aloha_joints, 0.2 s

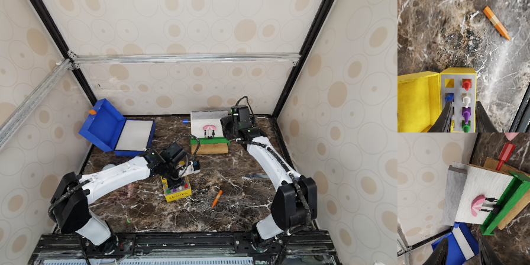R joints 15 88 77 -25 -2 85, 443 -180 265, 77 25 -59, -54 -24 -81, 38. L joints -49 94 72 -49 8 24, 223 13 139, 11 -34 -93, -96 -27 -2, 27. Camera -127 -55 897, 64 -1 -77, -1 -100 0
[-0.853, 1.636, 1.259, -0.856, 0.141, 0.419, 0.29, 0.269, 1.543, 1.344, -0.432, -0.033, 1.477, 0.41]

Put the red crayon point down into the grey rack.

[-0.866, 1.704, 1.206, -0.757, 0.140, 0.396, 0.28, 0.269, 1.543, 1.344, -0.432, -0.033, 1.477, 0.40]
